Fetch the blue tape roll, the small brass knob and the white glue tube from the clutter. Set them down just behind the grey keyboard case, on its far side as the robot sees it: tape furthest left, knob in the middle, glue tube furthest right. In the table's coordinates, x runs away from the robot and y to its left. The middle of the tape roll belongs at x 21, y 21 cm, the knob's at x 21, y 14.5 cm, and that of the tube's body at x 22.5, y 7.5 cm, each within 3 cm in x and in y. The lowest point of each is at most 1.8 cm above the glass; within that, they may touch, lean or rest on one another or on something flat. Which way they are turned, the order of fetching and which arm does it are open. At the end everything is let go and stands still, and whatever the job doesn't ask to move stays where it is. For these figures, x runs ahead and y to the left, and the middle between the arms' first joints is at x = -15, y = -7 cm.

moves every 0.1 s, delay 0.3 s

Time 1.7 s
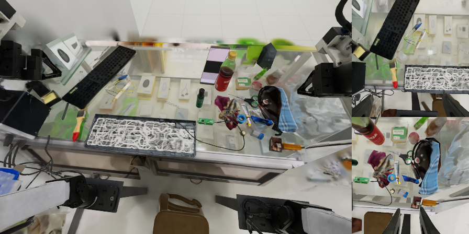C563 R581583312500594535600501498024 L412563317502588547600502493092

R482556521491500499500
R492547510494501499500
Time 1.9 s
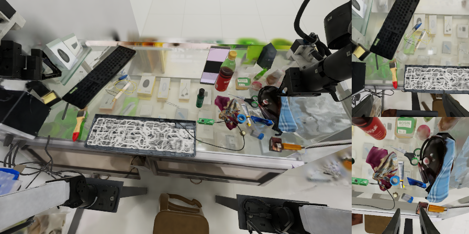C563 R575594318499596527600501501024 L412563317502588547600502493092

R496542504495501499500
R498530500497501499500
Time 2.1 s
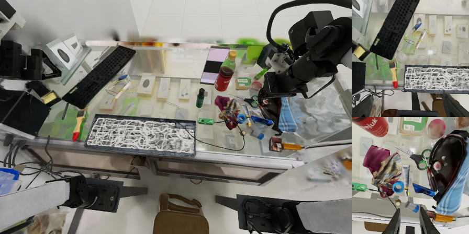C563 R571602322498598521600501503024 L412563317502588547600502493092

R499522500
R499512501
